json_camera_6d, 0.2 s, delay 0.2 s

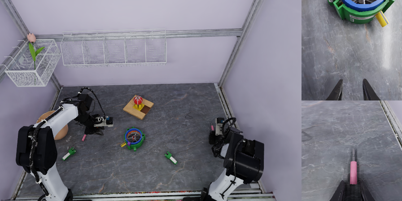R 361 179 979, 0 -26 97, 100 0 1, 26. L -262 166 915, 37 57 73, 1 79 -62, 32. Camera 888, -1 -63 -78
{"right": {"position": [0.361, 0.179, 0.979], "rotation": [0.006, -0.966, -0.258, 1.000, 0.005, 0.005], "gripper": 0.026}, "left": {"position": [-0.262, 0.166, 0.915], "rotation": [0.927, -0.241, -0.287, 0.013, 0.786, -0.618], "gripper": 0.032}}

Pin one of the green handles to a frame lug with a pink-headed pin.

{"right": {"position": [0.363, 0.172, 0.984], "rotation": [0.007, -0.963, -0.271, 1.000, 0.009, -0.008], "gripper": 0.026}, "left": {"position": [-0.371, 0.202, 0.882], "rotation": [0.763, -0.627, -0.159, 0.477, 0.711, -0.517], "gripper": 0.037}}
